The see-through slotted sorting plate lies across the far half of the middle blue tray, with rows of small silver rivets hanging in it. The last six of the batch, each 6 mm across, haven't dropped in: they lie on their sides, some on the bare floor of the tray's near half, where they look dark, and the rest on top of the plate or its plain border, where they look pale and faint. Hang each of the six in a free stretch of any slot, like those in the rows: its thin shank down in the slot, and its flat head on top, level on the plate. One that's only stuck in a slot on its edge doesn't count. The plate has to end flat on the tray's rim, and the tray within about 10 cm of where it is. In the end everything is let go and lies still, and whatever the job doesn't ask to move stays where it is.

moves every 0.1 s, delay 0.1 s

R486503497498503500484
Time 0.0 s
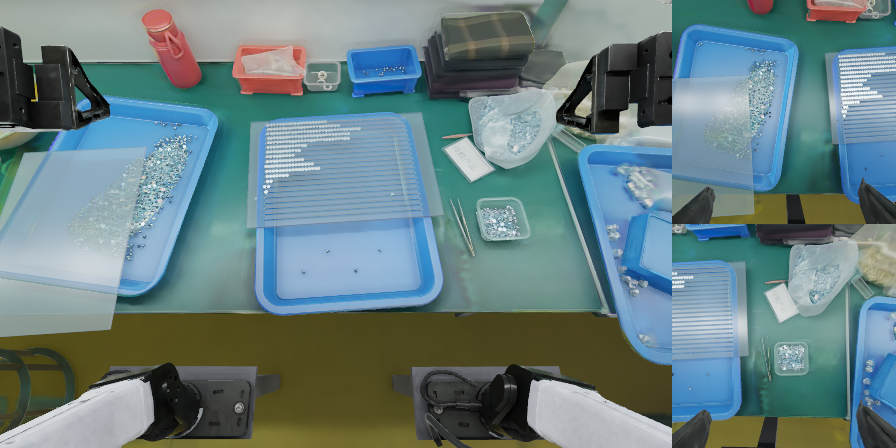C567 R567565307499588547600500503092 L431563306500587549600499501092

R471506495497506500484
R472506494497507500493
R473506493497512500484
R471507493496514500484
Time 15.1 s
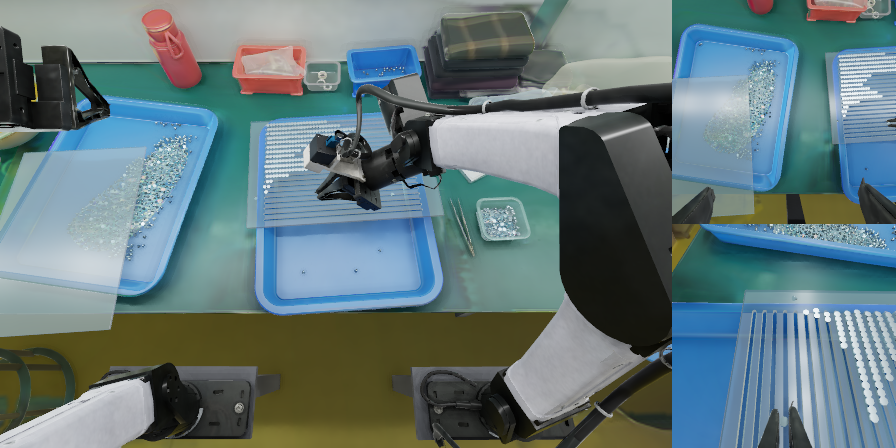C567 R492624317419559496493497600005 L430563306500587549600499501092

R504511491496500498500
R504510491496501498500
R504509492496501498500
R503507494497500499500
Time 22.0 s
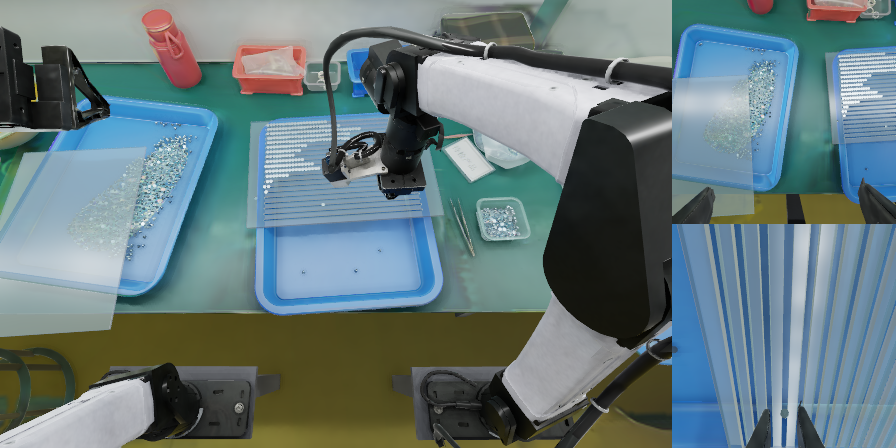C567 R522627319498600499491501600015 L430563306500587549600499501092

R502502500
R502501501
R502501501
R502501501
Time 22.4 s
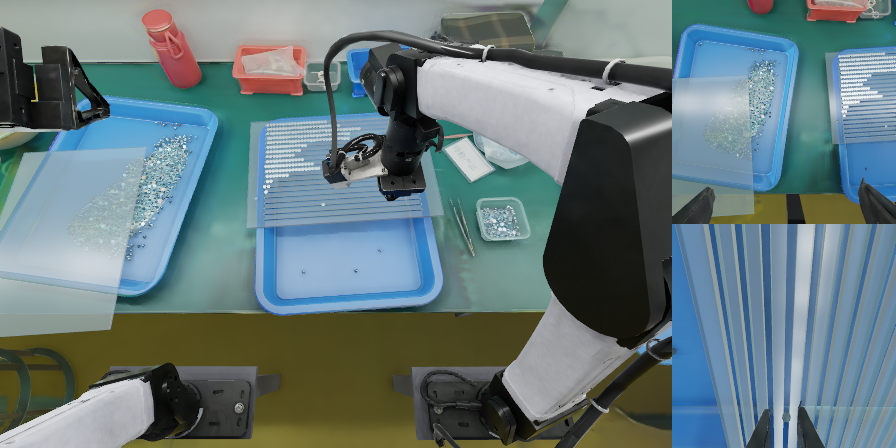C567 R522628319498600498491501600015 L430563306500587549600499501092

R502502500
R502502500
R502502501
R502501501
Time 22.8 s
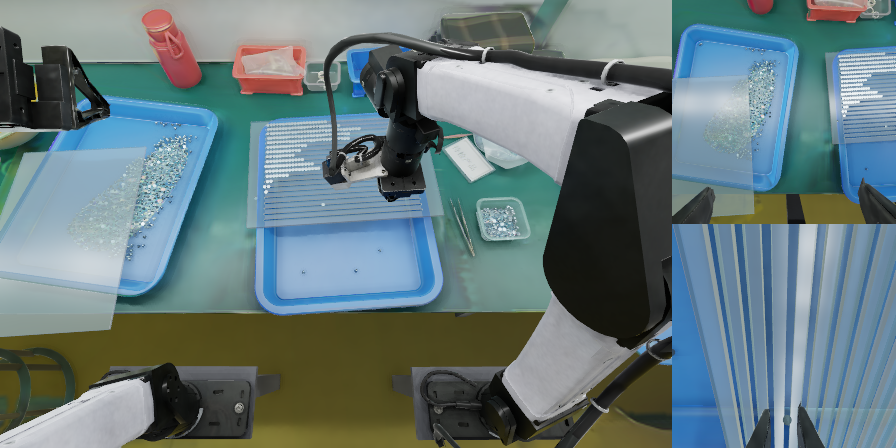C567 R522628319498600499491501600015 L430563306500587549600499501092

R502502501
R502502501
R502502501
R502502501
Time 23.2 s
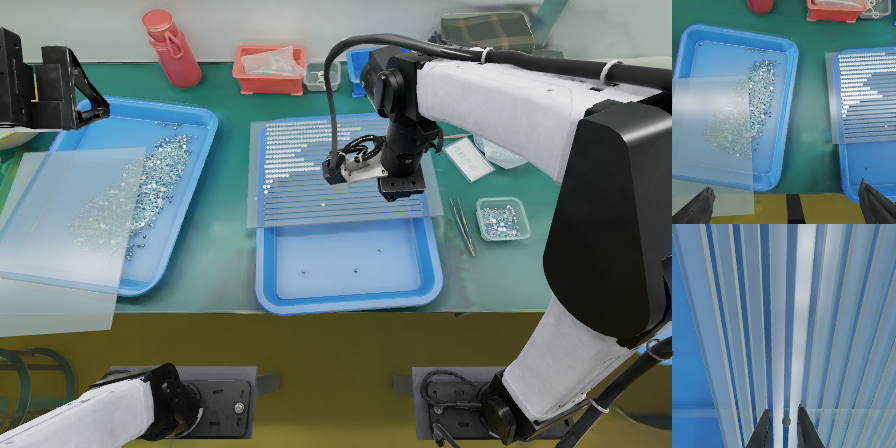C567 R522629319498600499491501600015 L430563306500587549600499501092

R502503500
R502503500
R502502500
R500500500
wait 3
R501500500500500500495
R501500501500500500495
R500487505502500501495
R498474509505500502495
R498467510506500508495
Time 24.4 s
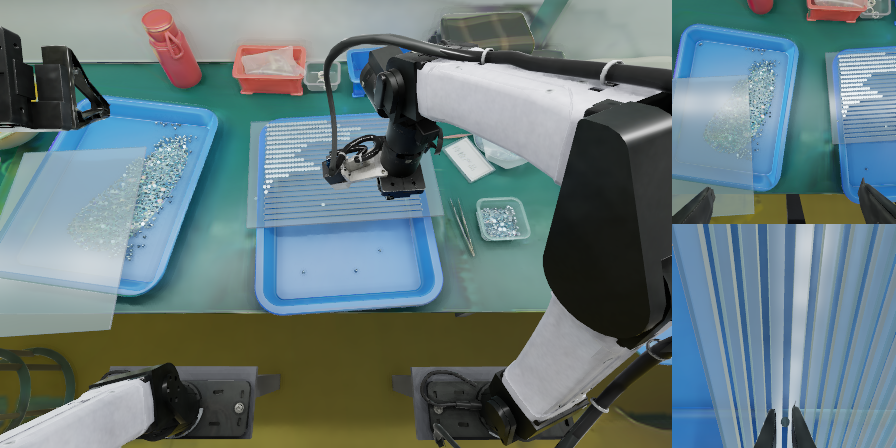C567 R522628319498600499491501600005 L430563306500587549600499501092

R498462510507500513495
R499467506505500520500
R499473502502500525500
R497481499500498528507
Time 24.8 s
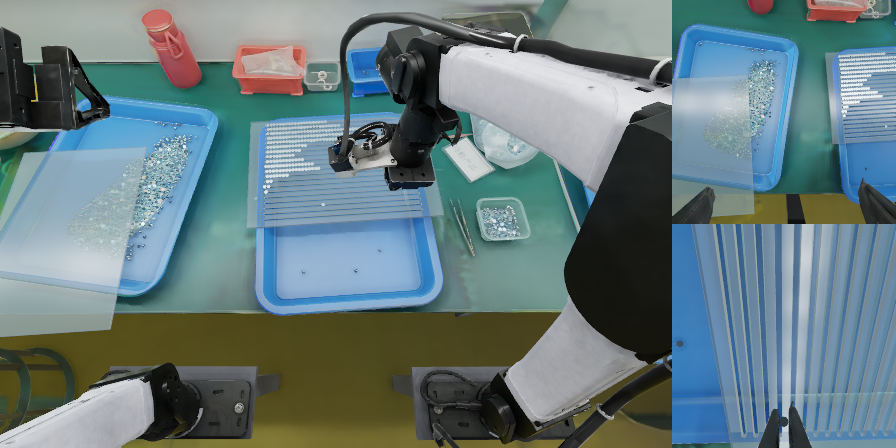C567 R523622321487599501493498600004 L430563306500587549600499501092

R495486496499497529500
R492488497500497530500
R492487498501497531500
R492491498500497531500
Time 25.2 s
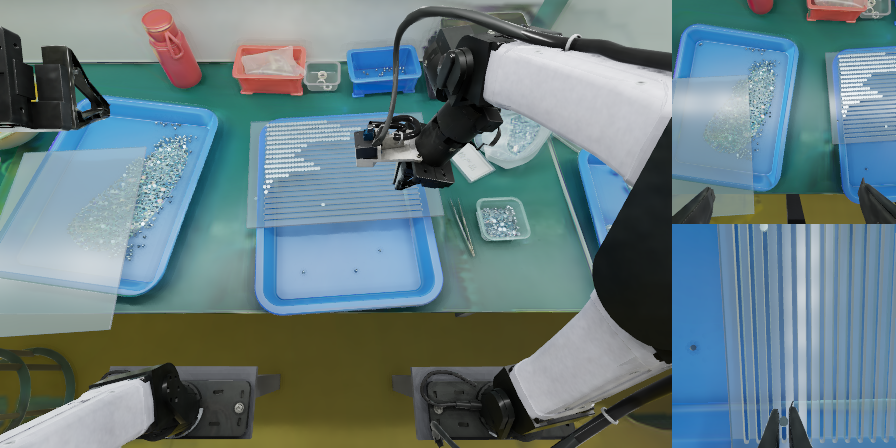C567 R525622320463593497495501600005 L430563306500587549600499501092

R492494499499497531500
R491496499499497524500
R491498499499497523500
R493498499500498525500
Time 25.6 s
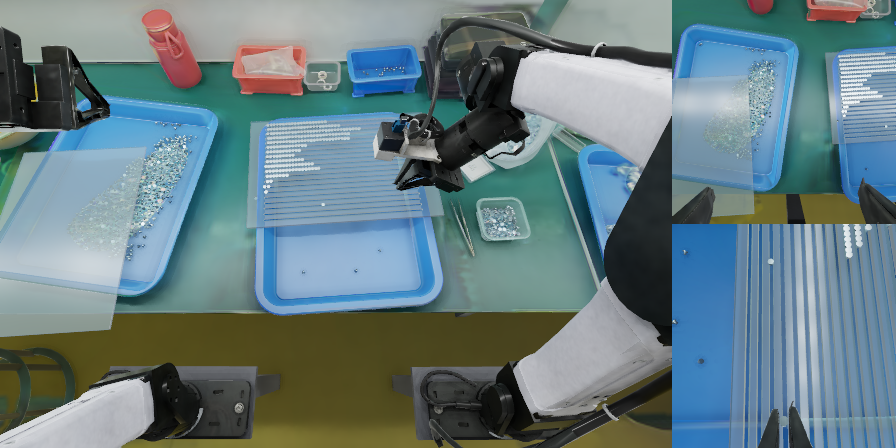C567 R525622320441581495494502600005 L430563306500587549600499501092

R495497500500499525500
R496497500500500523500
R495497501501499518500
R495500501502499513500
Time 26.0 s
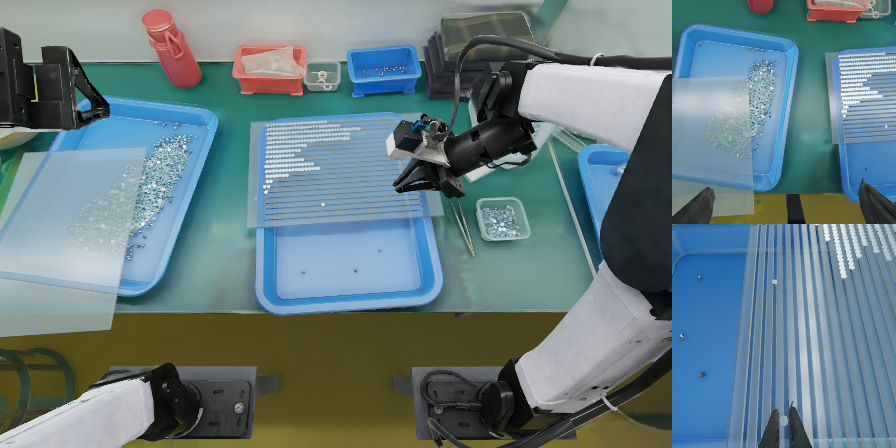C567 R525623320425566493494503600005 L430563306500587549600499501092

R496503501502500509500
R497504500501500507500
R499503500500500506500
R500501501500501505500
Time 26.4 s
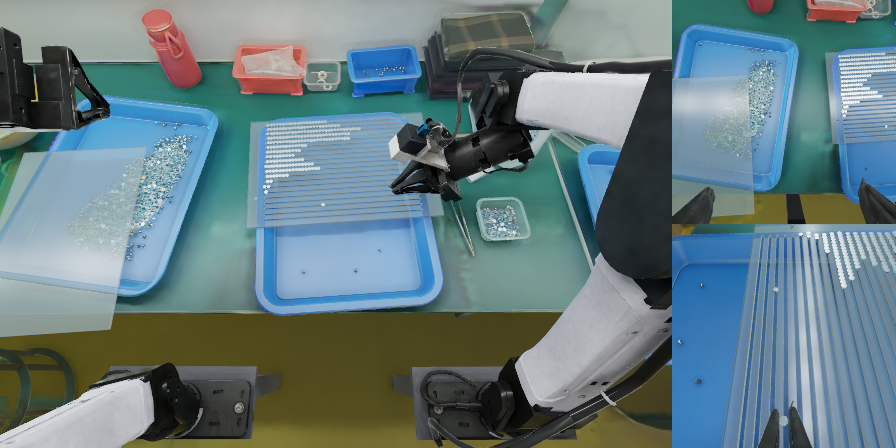C567 R524624319422562493492502600005 L430563306500587549600499501092

R500500501501501504500
R499498501501501503500
R500498500500501503500
R500497501500501503500
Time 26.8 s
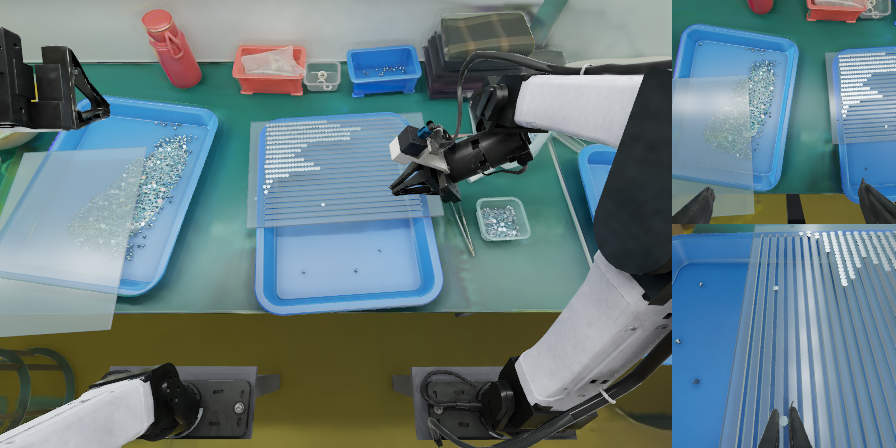C567 R524625319421561493492501600005 L430563306500587549600499501092

R500498501
hold
hold
hold
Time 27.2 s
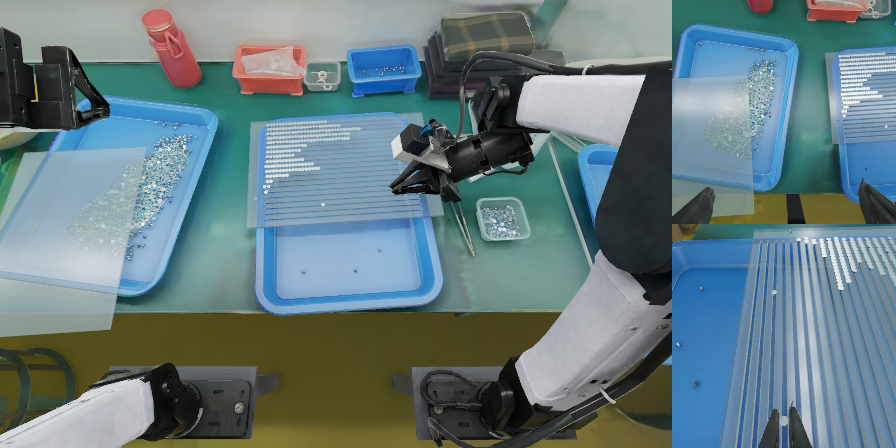C567 R524624320420559494493501600005 L430563306500587549600499501092

hold
hold
R500503500
R500504500
R500505499
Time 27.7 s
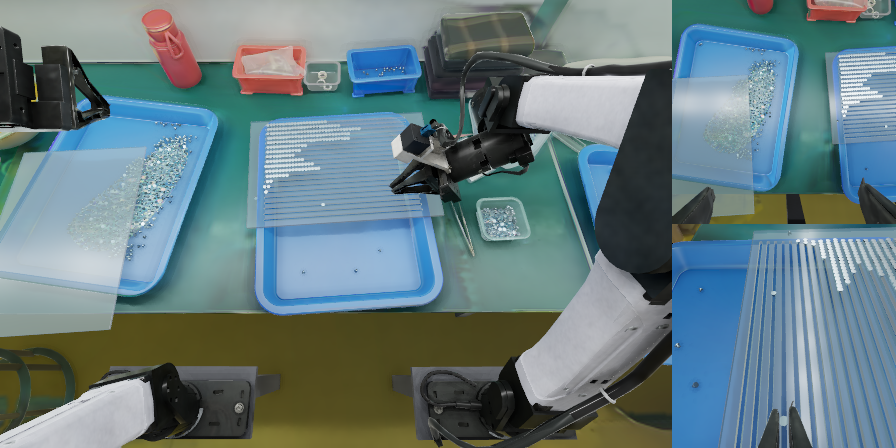C567 R524624320420559494493501600005 L430563306500587549600499501092

R500505499
R500506500
R500506500
R500504500
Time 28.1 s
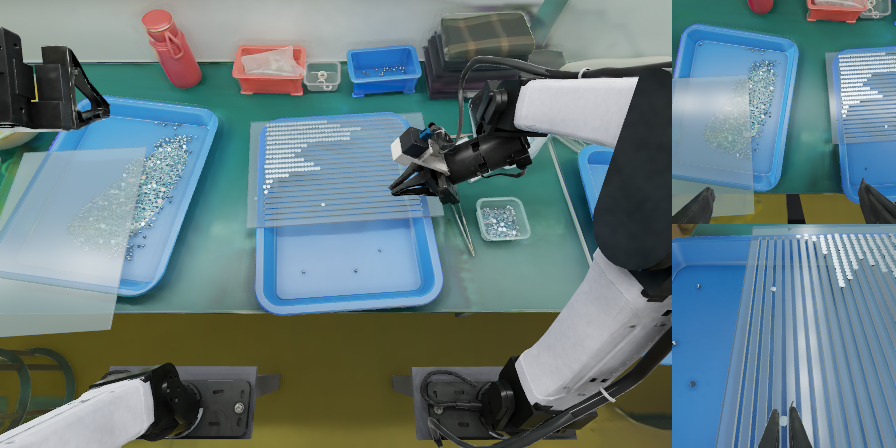C567 R524626320420559494493501600005 L430563306500587549600499501092

R500502499
hold
hold
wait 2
R500500500500500500514
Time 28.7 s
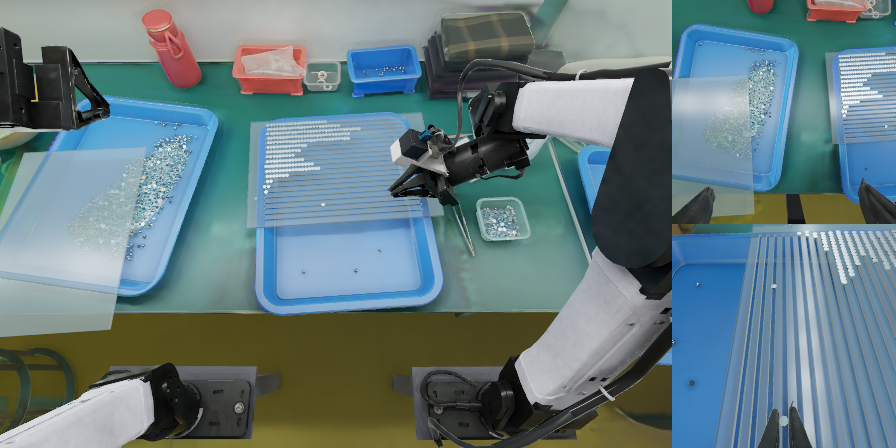C567 R524627320420559494493501600005 L430563306500587549600499501092

R500500500500500500510
hold
hold
hold
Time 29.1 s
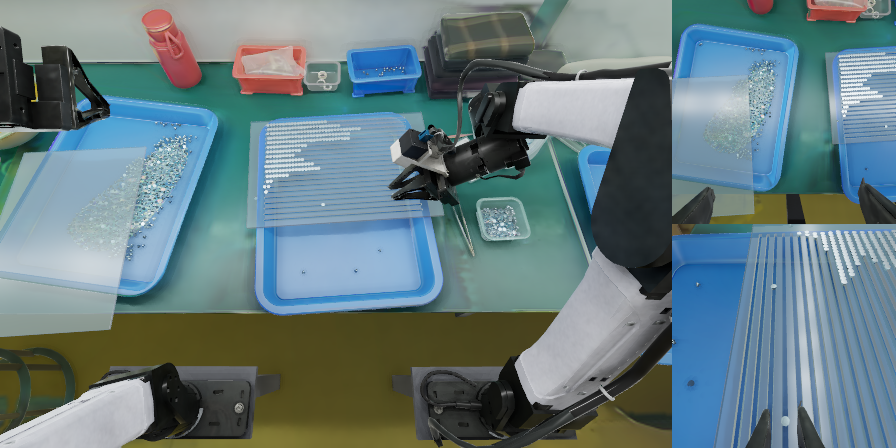C567 R524627320420559494493501600015 L430563306500587549600499501092

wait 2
R498486503503499500500
R495471505506499500500
R486466505506505499500
R479462504506511499500
R467465499502517499500
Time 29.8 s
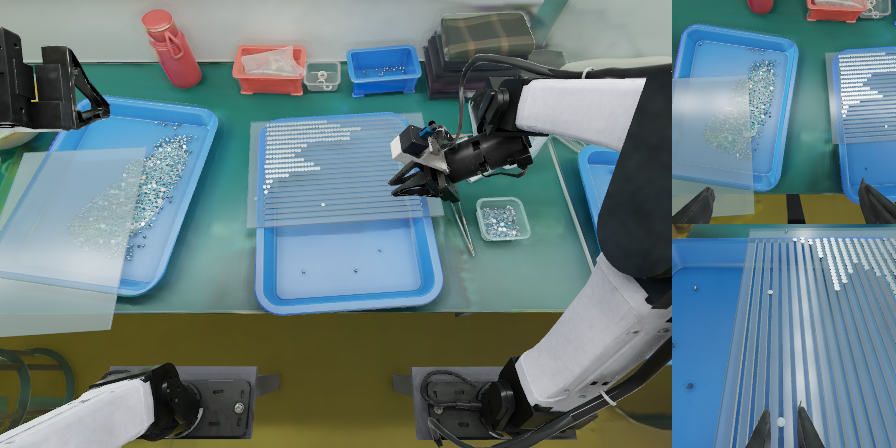C567 R522623321420560499496496600015 L430563306500587549600499501092

R461473493495523499500
R459480492489526499500
R460484492486528499500
R472490496487525499500
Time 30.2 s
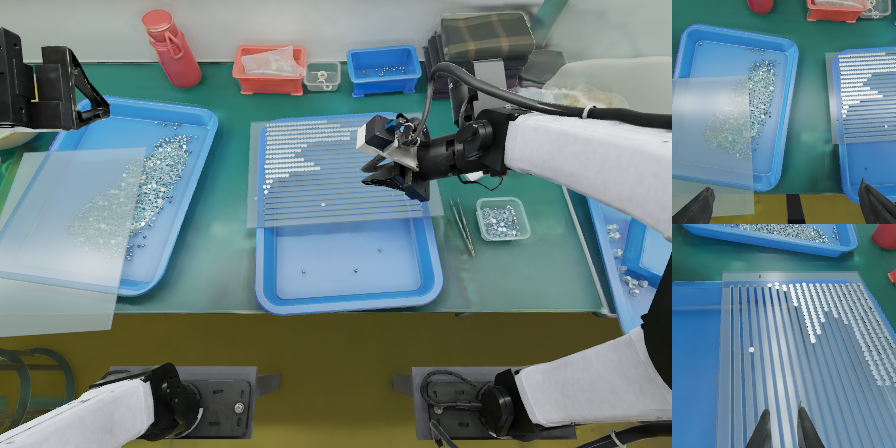C567 R507614320421558518514488598015 L430563306500587549600499501092

R473493498488525499500
R470493501491526498500
R471492501493523498500
R471493503494524498500
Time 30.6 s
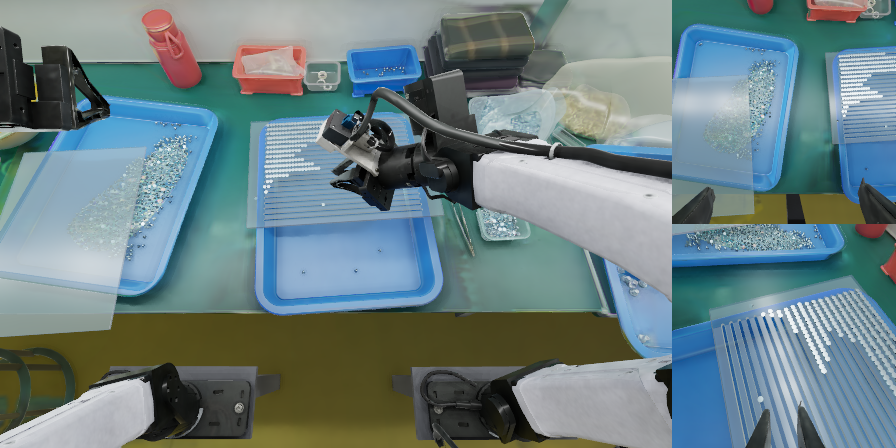C567 R496614319425561526529495596015 L430563306500587549600499501092

R470496507495526498500
R471497507496524498500
R471497510496525498500
R468496515497527498500
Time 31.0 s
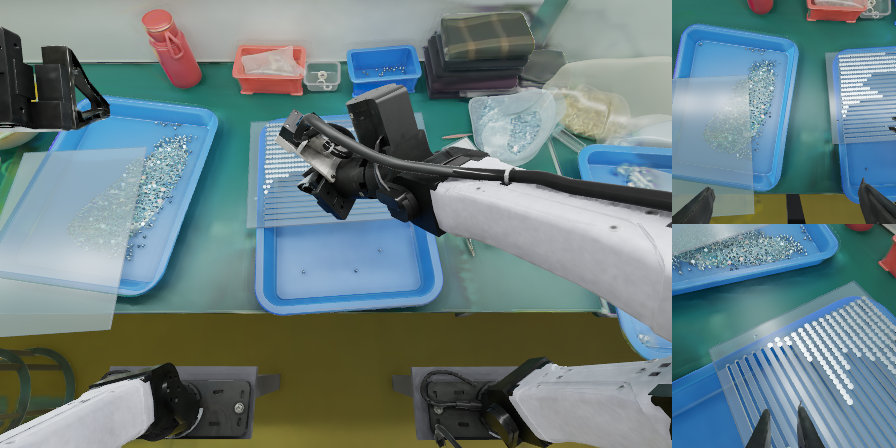C567 R485614317431564535545499589015 L430563306500587549600499501092

R468490518500525500500
R465484519502527501500
R463486518502530501500
R463489516502532501500
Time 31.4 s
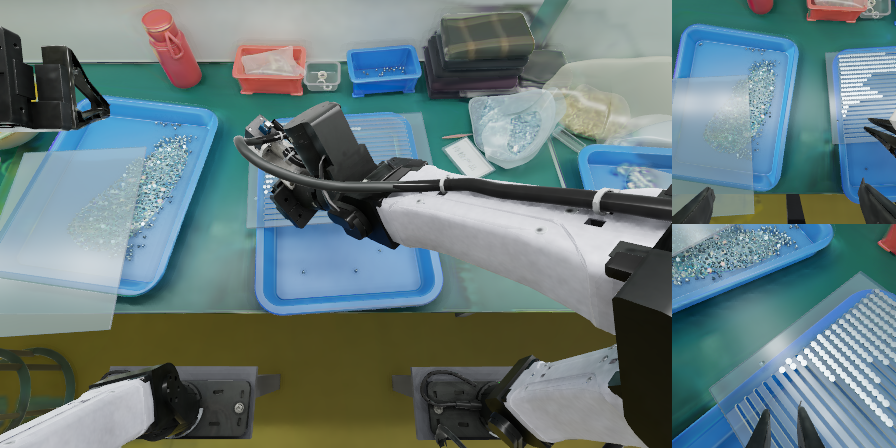C567 R473617317441568544560501580015 L430563306500587549600499501092

R470493514501533501500
R485490515502527501500
R490488515503525502500
R491487515503524502500
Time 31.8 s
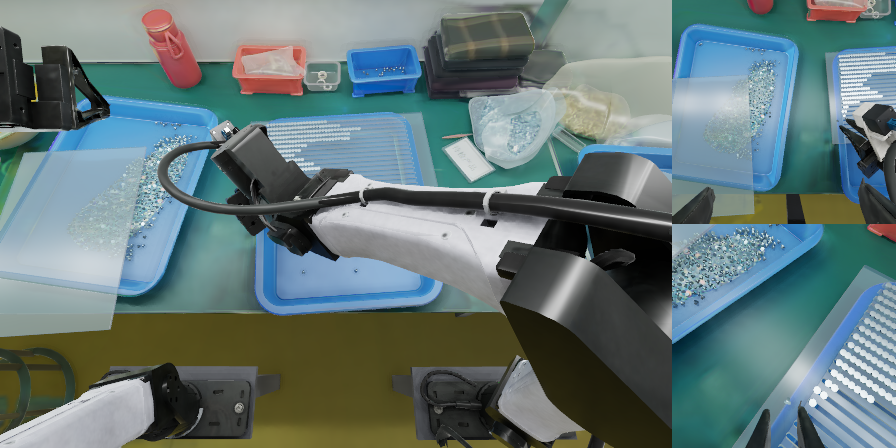C567 R464620318456571555578501562015 L430563306500587549600499501092

R492492511503519502500
R496495508504514502500
R500495507504510501500
R499495505504507501500
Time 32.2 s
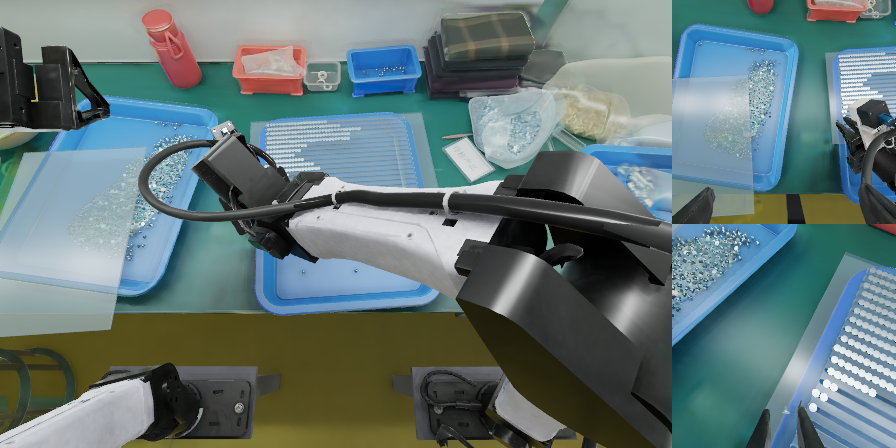C567 R464623319464572559586500552015 L430563306500587549600499501092

R498496503504506501500
R498498502503505500500
R500501501502505499500
R501503501502504499500
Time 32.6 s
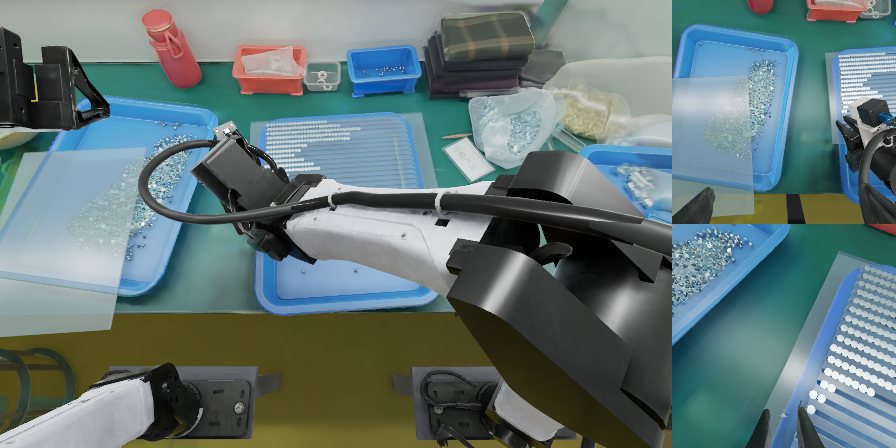C567 R464624319465572560587500550015 L430563306500587549600499501092

R500500501503504500500
R500498501503504500500
R501498500503503499500
R501498500503503499500
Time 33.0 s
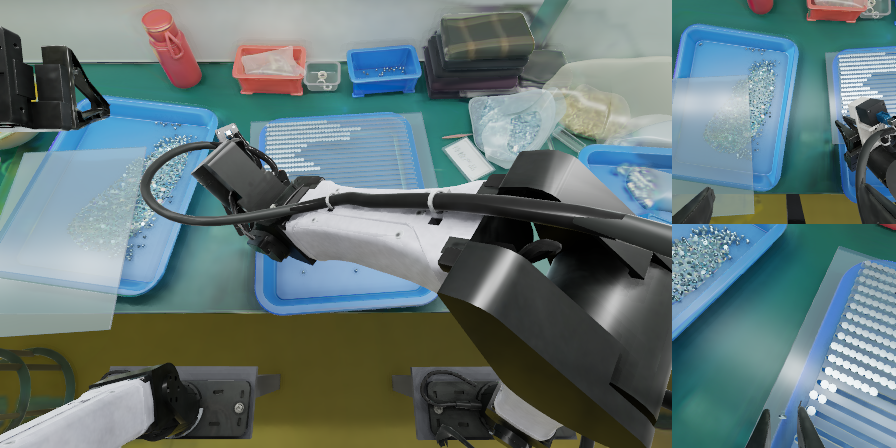C567 R464624319466572560587501549015 L430563306500587549600499501092

R500498500503503499500
R500497500503503499500
R500497501502503500500
R500498502
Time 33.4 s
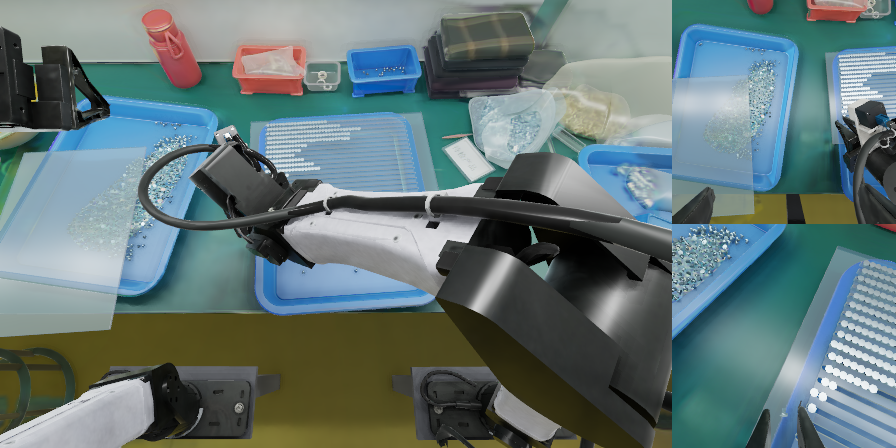C567 R464624319467571562588499548015 L430563306500587549600499501092

R500498502
hold
R499498500
hold
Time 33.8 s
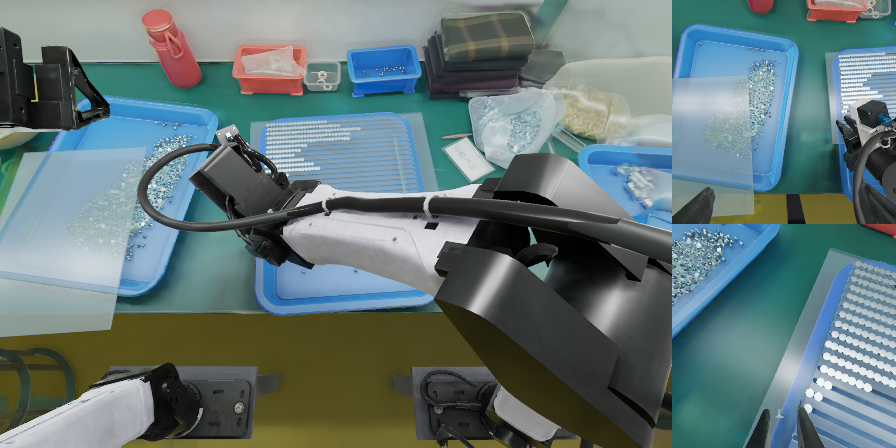C567 R464624319468571563589499546015 L430563306500587549600499501092

R498499500
R498499500
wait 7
R499498500
R499498500
R499498500
R499498500
R498500501500502500500
R497502501500505500500
R497502501500505500500
R500502502501505500500
R502500503501504499500
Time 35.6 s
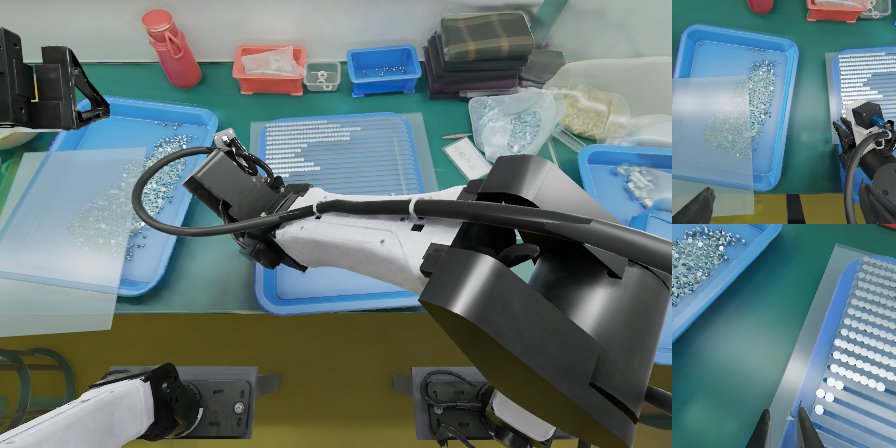C567 R462626318469571563590500544015 L430563306500587549600499501092

R503499504501503499500
R502498503
R502498503
R502498503
R502498503
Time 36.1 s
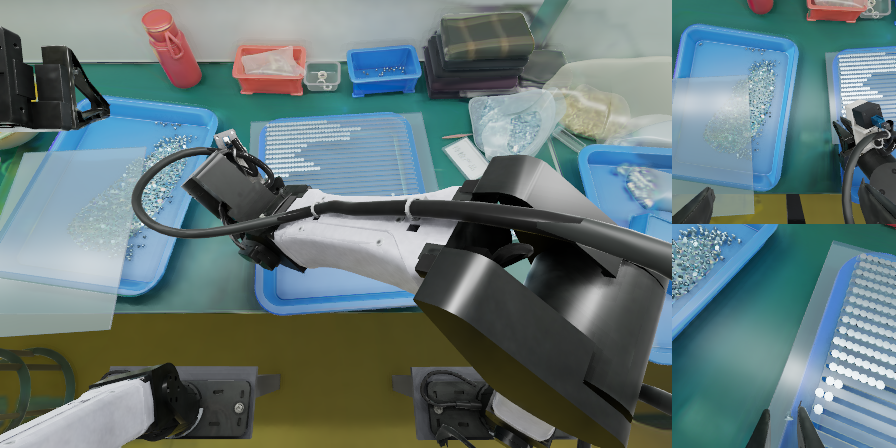C567 R463626319470571564590500543015 L430563306500587549600499501092

R502498502
R501499501
hold
hold
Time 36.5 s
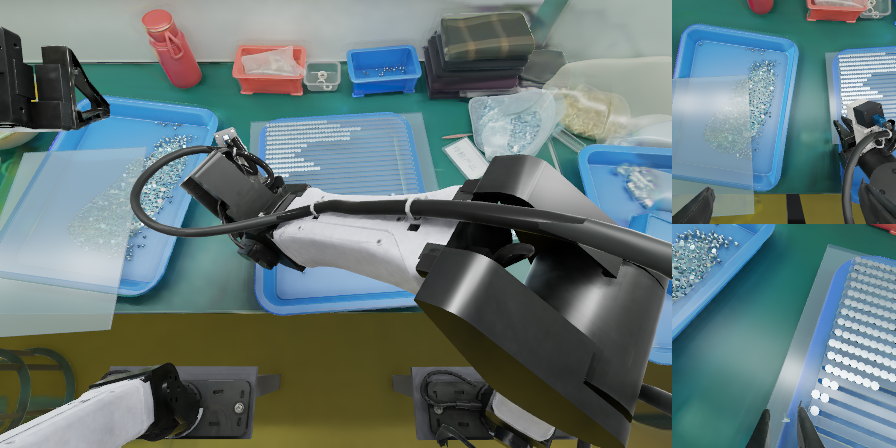C567 R463625319471571565591499542015 L430563306500587549600499501092

R501502500
R502503499
R502504499
R502504499
R502505499
R502506499
R502506499
R502505499
R502505499
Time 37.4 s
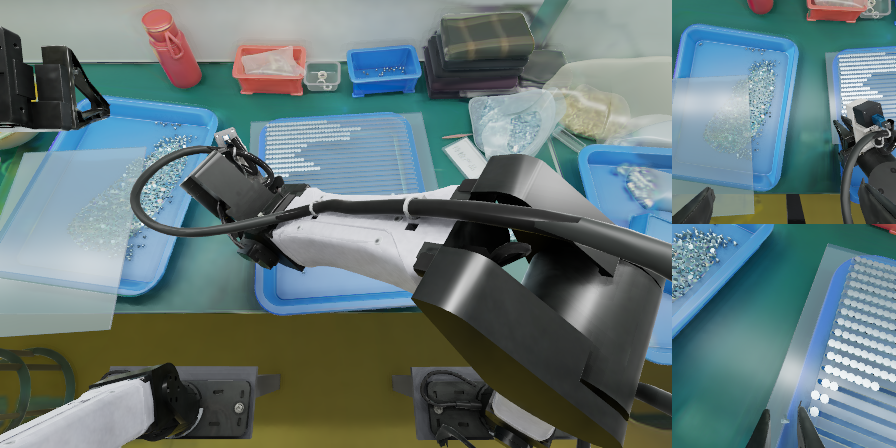C567 R463626319471571565591499542015 L430563306500587549600499501092

R502506499
R503507498
R504508497
R504508497
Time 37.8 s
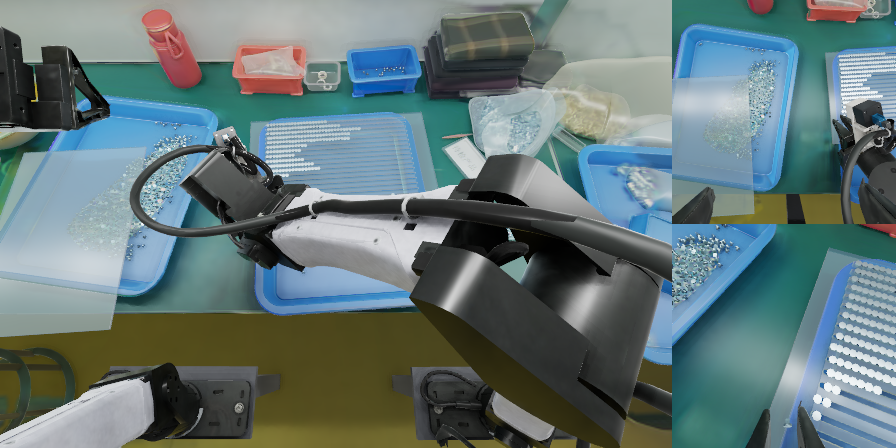C567 R462625320471570565591499542015 L430563306500587549600499501092

R504509497
R504509497
R504508497
R503505498
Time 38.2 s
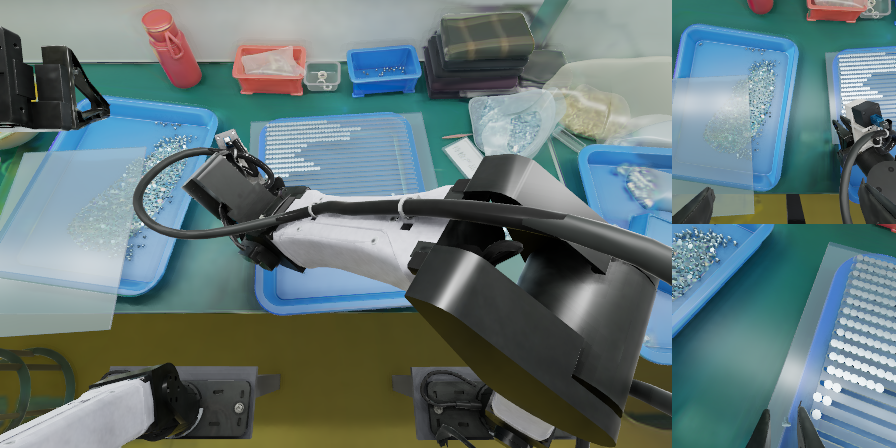C567 R463627319471570565591499542015 L430563306500587549600499501092

R503505498
R502504498
R502504498
R502504498
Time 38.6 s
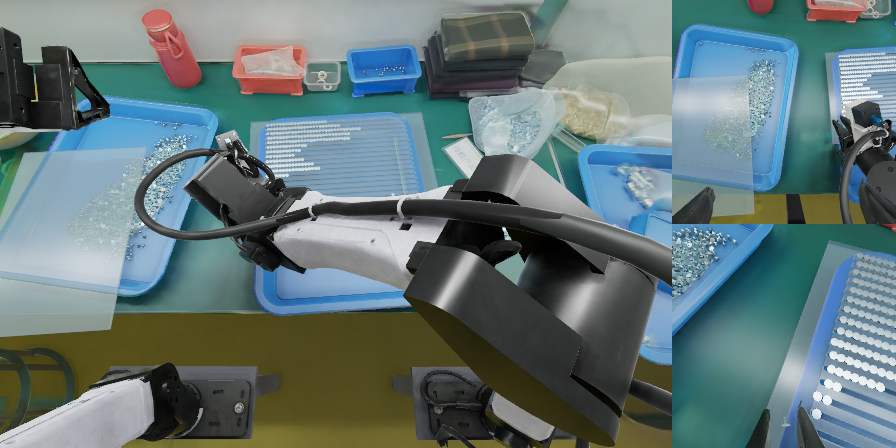C567 R463627319471570565591499542015 L430563306500587549600499501092

R502504498
R502504499
R501503499
R500500500
hold
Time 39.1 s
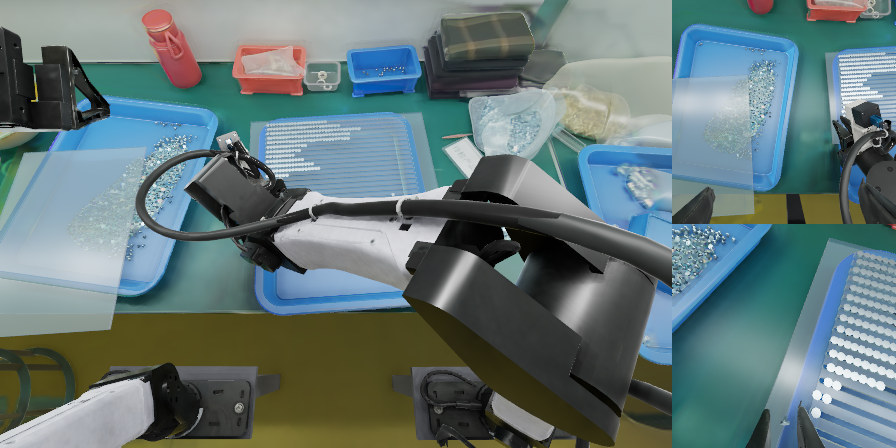C567 R463627319471570565591499542015 L430563306500587549600499501092

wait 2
R500500500500500500495
R499500500500500500495
R501485501501500502495
R502470503503500504495
R505465504501496503495
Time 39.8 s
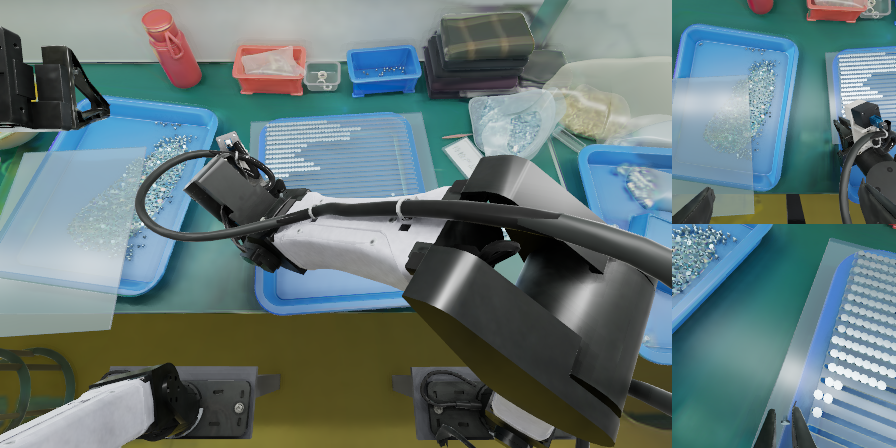C567 R463627319471571564591499542005 L430563306500587549600499501092

R507460506500491502495
R503457509499484501500
R499456512499480501500
R494459511498476500507
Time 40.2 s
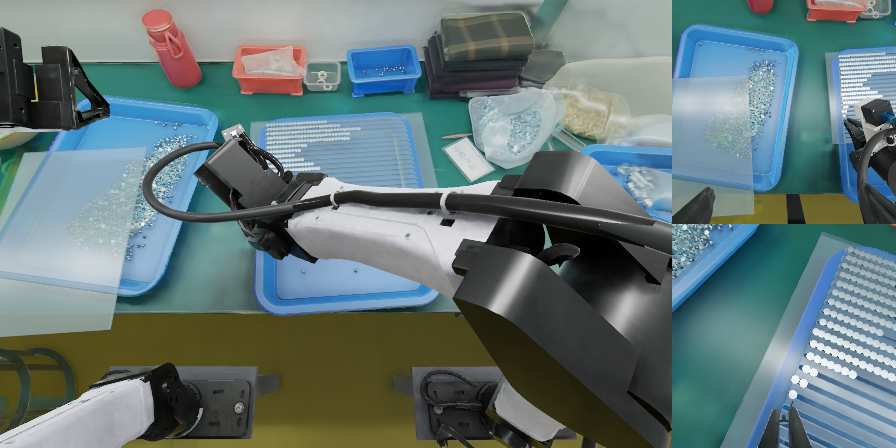C567 R468624319471576558588496548004 L430563306500587549600499501092

R493461508498474499500
R494468506498474498500
R495474506498475497500
R496480505498475496500
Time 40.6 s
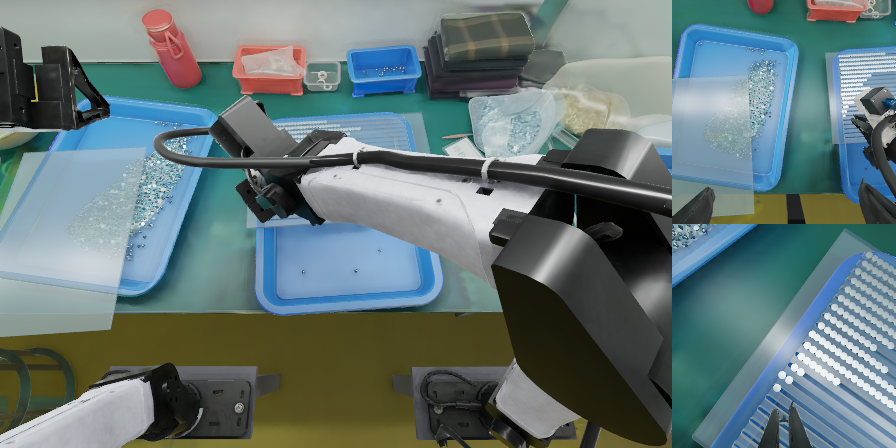C567 R471621320468584543574494567005 L430563306500587549600499501092

R497488506497475495500
R499492506497475494500
R500491506498475494500
R500486507500475494500
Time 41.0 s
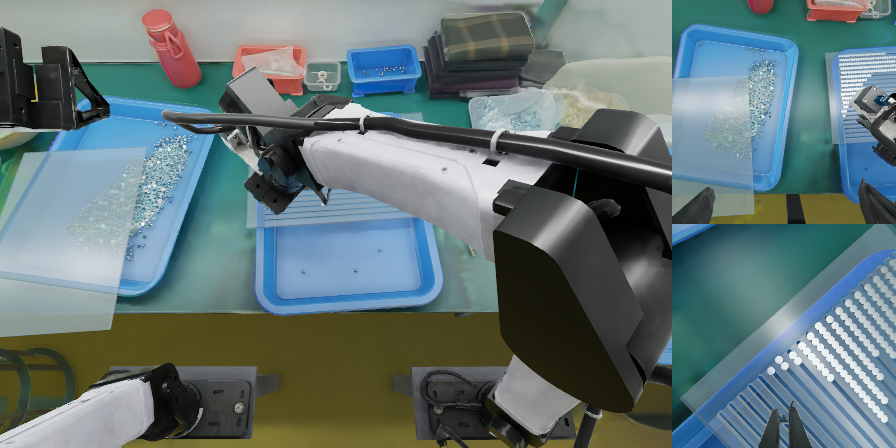C567 R475622320471591528557492582005 L430563306500587549600499501092

R499483508501475495500
R500485508501474494500
R501487508502475494500
R501489508503475493500
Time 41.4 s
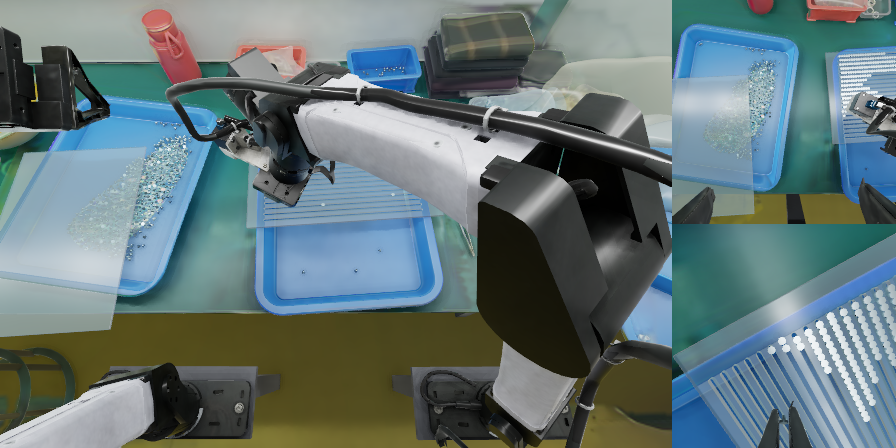C567 R477622319477595519535490593005 L430563306500587549600499501092

R501489508503475493500
R501490509504475493500
R501491510505476492500
R502491510505479493500
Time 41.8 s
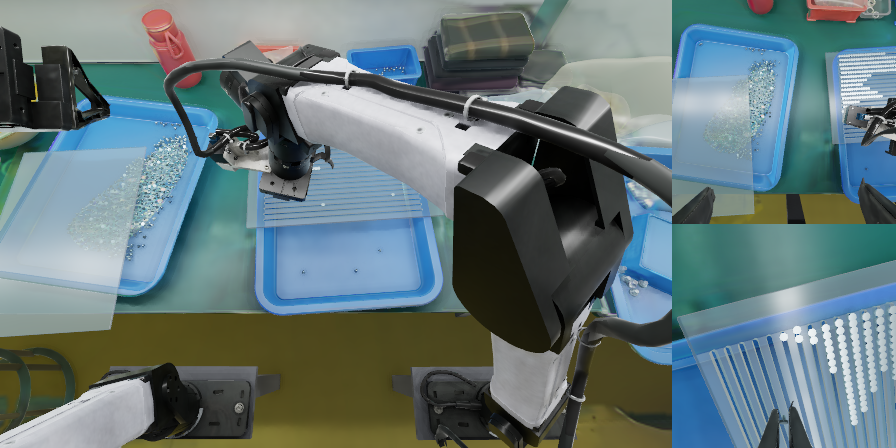C567 R479622319482598513514490598005 L430563306500587549600499501092

R501491510506481494500
R502495508505487496500
R503498507504492498500
R503501505502495499500
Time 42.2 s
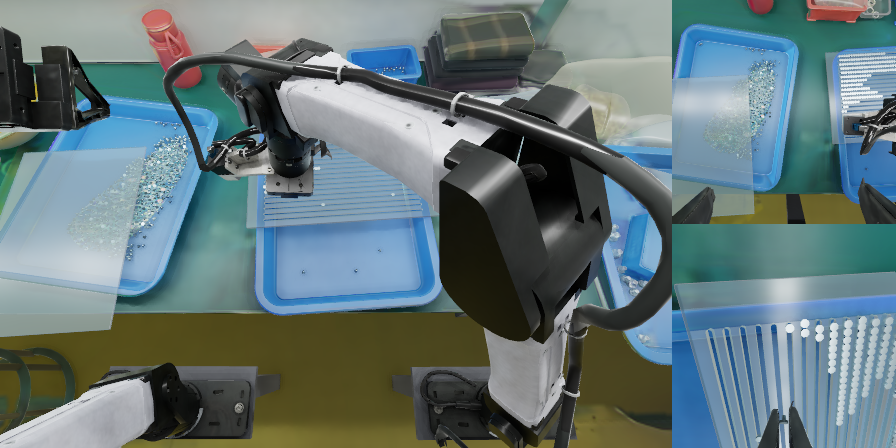C567 R480622320488598513497487599005 L430563306500587549600499501092

R505503502500497499500
R506506501
R506508500
R506509499499498500500
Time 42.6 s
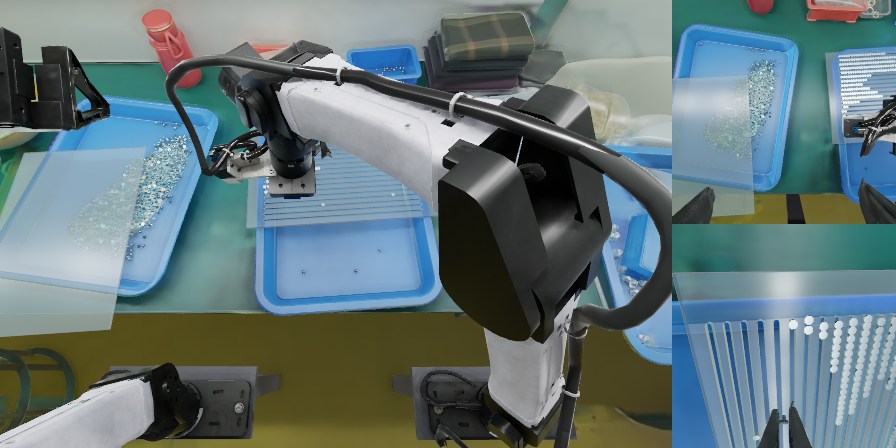C567 R481623319490599512494487599005 L430563306500587549600499501092

R505506501
R504503502
R503499504
R502498504
